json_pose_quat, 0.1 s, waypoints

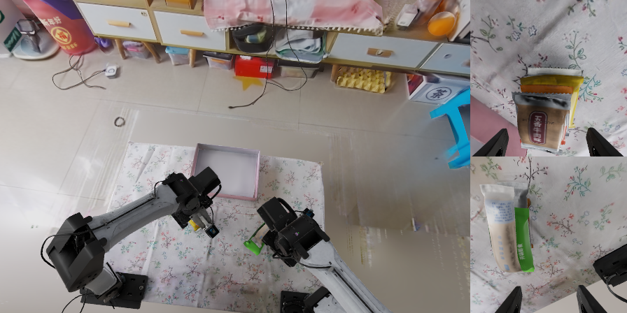R 153 -181 138, 0 0 -100, -61 -79 0, 54. L 240 91 68, 0 0 -100, -74 67 0, 75. Camera 70 -48 920, 41 3 -91, 10 -99 2
{"right": {"position": [0.153, -0.181, 0.138], "rotation": [0.001, -0.946, 0.324, 0.001], "gripper": 0.054}, "left": {"position": [0.240, 0.091, 0.068], "rotation": [0.001, -0.405, 0.914, 0.001], "gripper": 0.075}}

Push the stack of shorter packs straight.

{"right": {"position": [0.153, -0.180, 0.138]}, "left": {"position": [0.241, 0.090, 0.054], "rotation": [0.000, -0.404, 0.915, 0.006], "gripper": 0.076}}
